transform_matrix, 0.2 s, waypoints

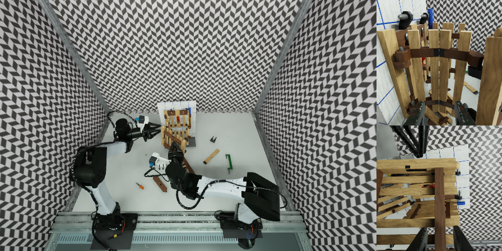R 275 15 261, 99 14 -5, 7 -12 99, 27. L 414 110 221, 24 -97 0, -97 -24 0, 31. Camera -113 -59 887, 63 1 -77, 0 -100 -1
right matrix: -0.132 0.072 0.989 0.275 0.982 -0.123 0.140 0.015 0.132 0.990 -0.055 0.261; gripper: 0.027
left matrix: -0.003 -0.972 0.236 0.414 -0.001 -0.236 -0.972 0.110 1.000 -0.004 0.000 0.221; gripper: 0.031

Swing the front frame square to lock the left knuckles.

right matrix: -0.140 0.071 0.988 0.277 0.982 -0.114 0.147 0.015 0.123 0.991 -0.054 0.261; gripper: 0.028
left matrix: -0.013 -0.969 0.246 0.415 -0.004 -0.246 -0.969 0.110 1.000 -0.014 0.000 0.221
